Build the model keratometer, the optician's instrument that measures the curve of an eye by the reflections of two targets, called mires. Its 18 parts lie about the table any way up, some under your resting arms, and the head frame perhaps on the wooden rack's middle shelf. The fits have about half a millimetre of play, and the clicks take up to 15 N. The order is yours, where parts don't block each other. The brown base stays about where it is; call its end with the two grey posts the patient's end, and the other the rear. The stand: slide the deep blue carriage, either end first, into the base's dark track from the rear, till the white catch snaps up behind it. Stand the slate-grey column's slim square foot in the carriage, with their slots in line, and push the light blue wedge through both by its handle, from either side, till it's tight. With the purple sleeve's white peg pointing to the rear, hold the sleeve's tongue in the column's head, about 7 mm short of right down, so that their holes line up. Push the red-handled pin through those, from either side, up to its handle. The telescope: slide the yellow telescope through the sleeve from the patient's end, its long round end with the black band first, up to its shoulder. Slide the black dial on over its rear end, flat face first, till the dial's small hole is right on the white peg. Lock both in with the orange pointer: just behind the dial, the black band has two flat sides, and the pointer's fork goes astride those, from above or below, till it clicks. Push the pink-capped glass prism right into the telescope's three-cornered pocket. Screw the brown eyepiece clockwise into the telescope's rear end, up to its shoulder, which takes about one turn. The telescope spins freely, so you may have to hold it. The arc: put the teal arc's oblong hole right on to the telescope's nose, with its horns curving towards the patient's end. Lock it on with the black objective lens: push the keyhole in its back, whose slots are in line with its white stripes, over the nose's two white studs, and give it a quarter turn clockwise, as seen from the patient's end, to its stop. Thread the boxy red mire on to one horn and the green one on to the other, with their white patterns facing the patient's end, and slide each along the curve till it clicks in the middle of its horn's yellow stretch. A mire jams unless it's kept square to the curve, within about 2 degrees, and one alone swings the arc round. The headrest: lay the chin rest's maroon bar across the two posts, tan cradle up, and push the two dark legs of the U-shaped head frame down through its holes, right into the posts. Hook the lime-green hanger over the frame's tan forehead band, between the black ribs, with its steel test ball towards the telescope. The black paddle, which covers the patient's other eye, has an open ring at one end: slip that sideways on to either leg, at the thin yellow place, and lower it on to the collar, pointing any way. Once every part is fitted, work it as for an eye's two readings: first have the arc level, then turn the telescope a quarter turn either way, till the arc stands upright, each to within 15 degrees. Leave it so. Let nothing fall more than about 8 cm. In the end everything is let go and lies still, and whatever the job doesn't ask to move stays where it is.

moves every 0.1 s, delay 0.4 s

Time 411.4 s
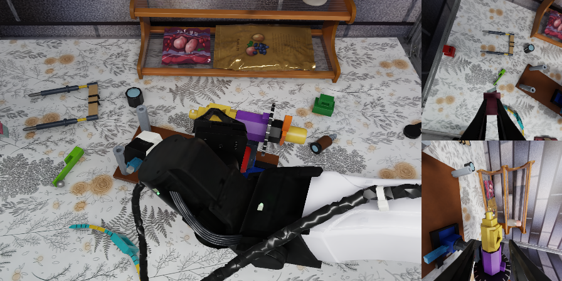C553 R501599330497534594514407534055 L417598329496588548595489528017

hold
hold
hold
hold
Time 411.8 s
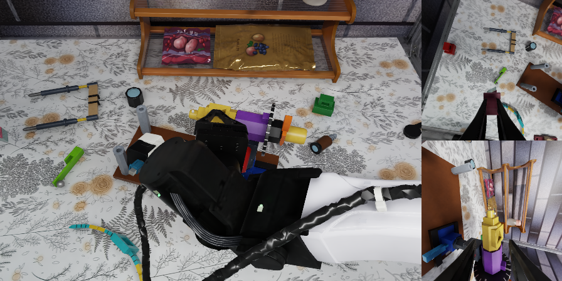C553 R502599330498534594512407534055 L417598328496589546595489528017

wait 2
R507491493497497504500 L511493509500503500490
R513482487495494508500 L523486516500506501490
R512481487495494509500 L521487514500506501490
R512475485495493513500 L524488511499506501490
R512478483493491514500 L525489509497506501490
R514482480492490513500 L531486512497507502490
R515486477491490514500 L535485511498507502490
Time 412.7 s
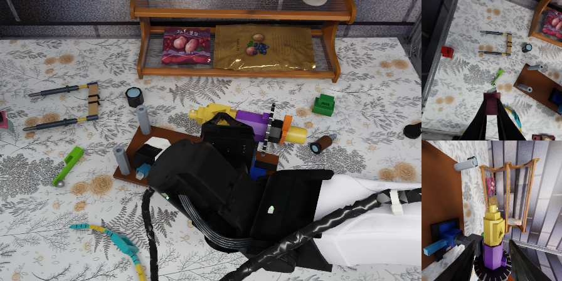C553 R505598328497536593511407536055 L421595332498588548596489524017

R514492475490489514500 L535487508498507502490
R514499475489489513500 L534488506497506502490
R513508474489489512500 L535489505497506502490
R511514474488489513500 L536490503497506503490
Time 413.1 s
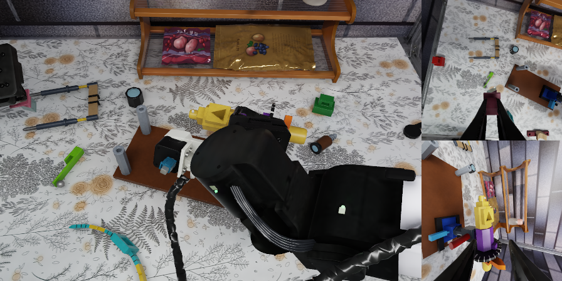C553 R510592324489539591517410540055 L429590336500588548598490517017

R509519473488489513500 L536491501497506503490
R507523474488490513500 L536491499498506503490
R505524474488490513500 L537493498498506503490
R503525475488491513500 L536494496498506504490
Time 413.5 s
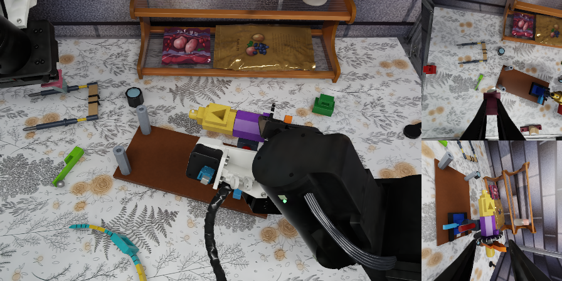C553 R517591317475544586524416549055 L444584341504588548599491507017

R501522476488491513500 L537495495498506504490
R500519478489492512500 L537496493498506504490
R499516479490493512500 L536498491498505504490
R497509485492494510500 L537499489498505504490
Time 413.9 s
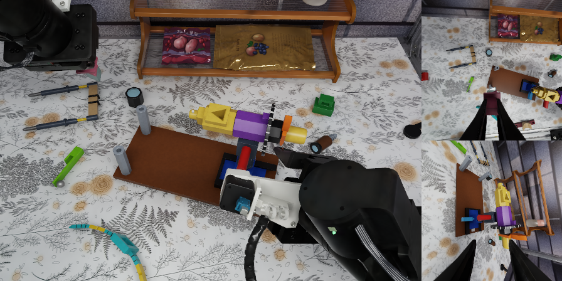C553 R522599310465550579526424560055 L458579342508587548600493497017

R495503490494496508500 L536501488498505504490
R493497494496497507500 L536502488499506504490
R493496495498497506500 L535504486499506504490
R494495496498498505500 L535505484499506504490
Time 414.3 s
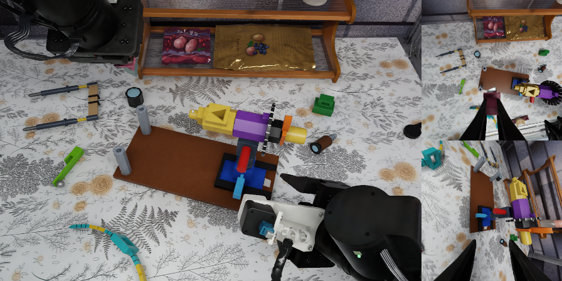C553 R524607304458555572527431568055 L472576341511587548599494488017

R494495496498498505500 L535506484500505504490
R495495497499498505500 L533512485500505504490
R496495498500498504500 L529516488500504504490
R497495499 L524518491500503504490
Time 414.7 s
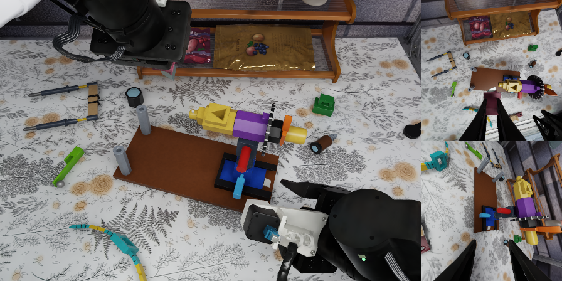C553 R524608303456556570528434570055 L486575338514587548598495480017

R498497500 L520516495501502503490
R498499500 L513517500
L507519504
L503521505
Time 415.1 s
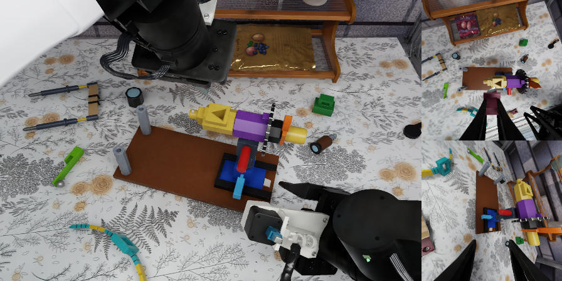C553 R524608302453556569528436571055 L497576333516587547596497473017

L501516505
L501512504
L500511504
L500510502
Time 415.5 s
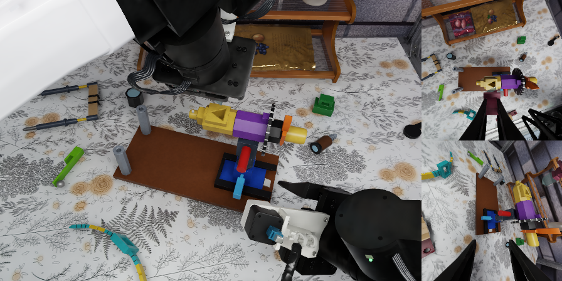C553 R523607302452555569529436571055 L502581331515587546596499471017

L499508502
L498504501
L497500500
L496497500
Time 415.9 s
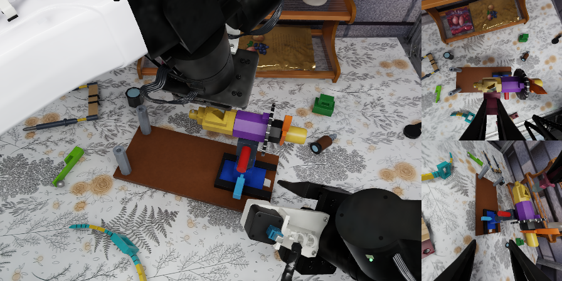C553 R523607302452554569529436571055 L503586332515588546596499471017

L496497499
L495497499
L495497499
L496497499
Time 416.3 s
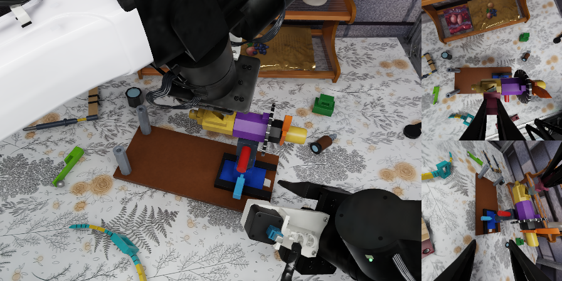C553 R523607302452554569530436571055 L504588333515588546596499471017

L497498500
hold
hold
hold
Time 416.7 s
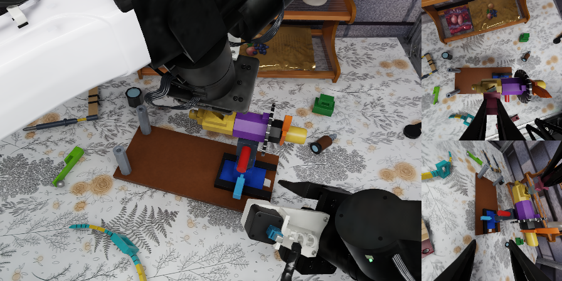C553 R523607302452554569530436571055 L504588333515587546596499471017

hold
hold
hold
hold
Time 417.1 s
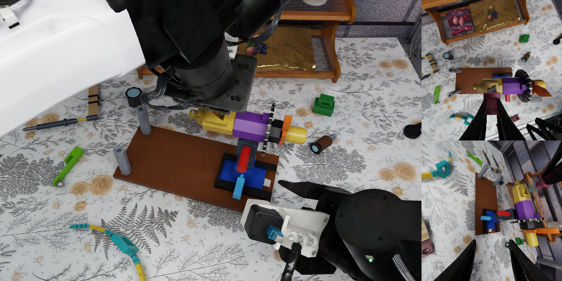C553 R523607302452554569530436571055 L503587333515587547596499471017

L500501500498498500490
L501502500496497500490
L500503500496497500490
L501505500496497500490
L502510499496498501490
L502510499496499501490
L503510499496499501490
L503511499496499501490
L503511499496499501490
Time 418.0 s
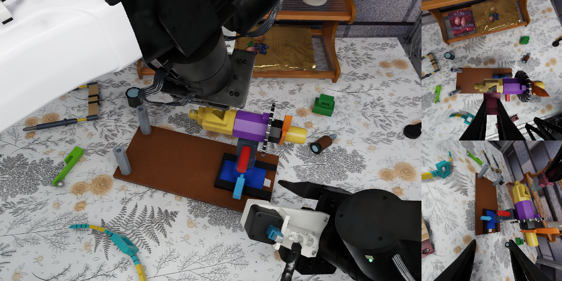C553 R523607302452554569530436571055 L502586333515587548596499473017

L503511499496500501490
L503510499496500501490
L502506498
L501502499
L501498499
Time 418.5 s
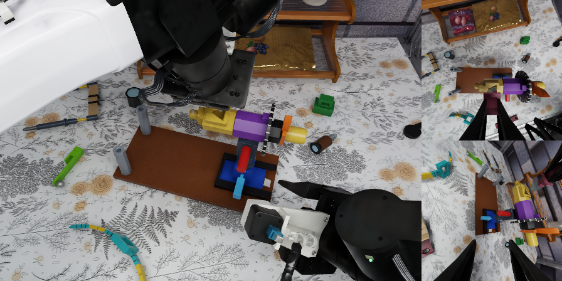C553 R523607302452554569530436571055 L502586333514587547596499474017

L501498500
L501498501
L501499502
L502499502502500499490
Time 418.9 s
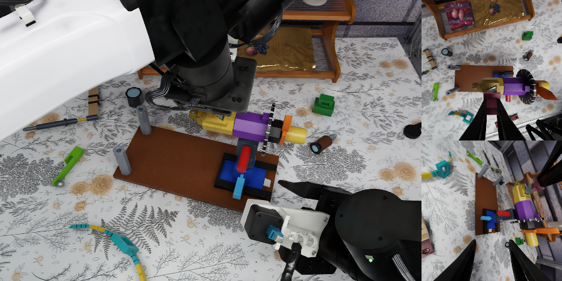C553 R523607302452554569530436571055 L503589333513589544596499474017

L500502501501500500490
L499504501
L499504501
L500504502
L501502501
L503502500
L502502499
L502502498
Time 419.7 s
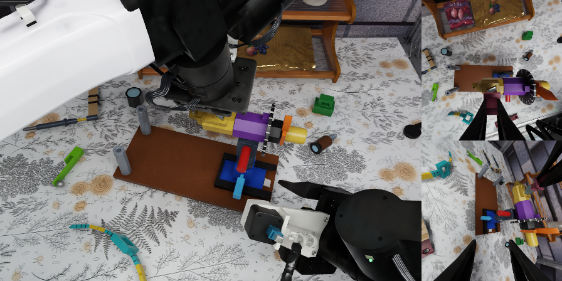C553 R523607302452554569530436571055 L503589333513589544597499474017

L500503499
L497503499
L497503500
L497502499
L499499500
L500499501
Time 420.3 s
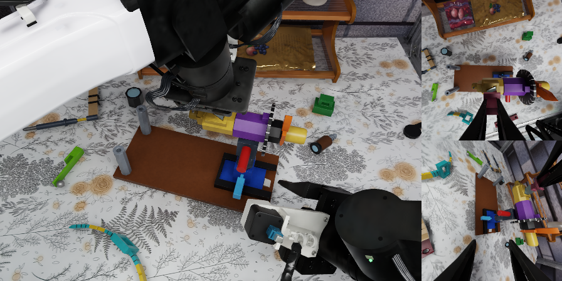C553 R523607302452554569530436571055 L503589333513589544597498474017

L500498501
L500498500
L500498501
L500498501
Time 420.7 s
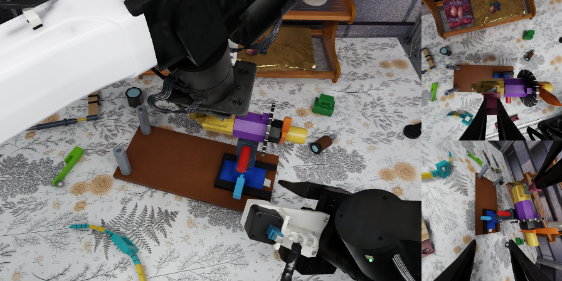C553 R523607302452554569530436571055 L503591333513589544597499474017

L500498500
L500498500
hold
hold
hold
hold
L499498500
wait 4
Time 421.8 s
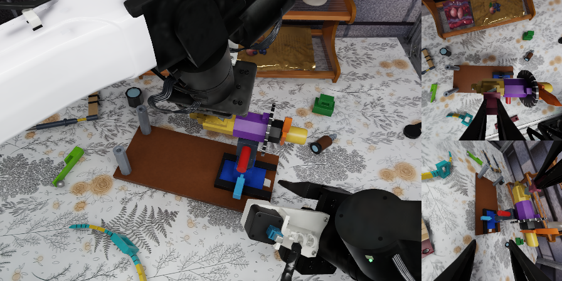C553 R523607302452554569530436571055 L503591333513589544597499474017

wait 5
L501506500504501499490
L503513501507502498490
L502517502506501498490
L502519505503500499490
L501524504499500503490
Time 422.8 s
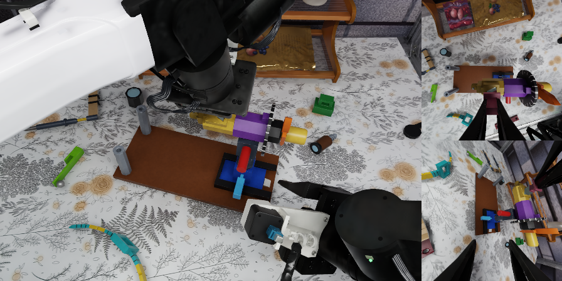C553 R523607302452554569530436571055 L503591333513589545596499474017

L500525501497500505490
L499523499495500505490
L498524498494500506490
L497526497494500507490
